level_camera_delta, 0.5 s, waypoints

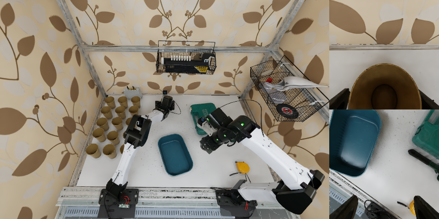R 214 656 320, -17 96 23, 80 0 60, 82. L 0 826 736, 0 50 87, 100 0 0, 93. Camera 883, 0 78 63, 100 0 0

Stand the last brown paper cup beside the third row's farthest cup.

R500500500500500500501 L501506509501501499464
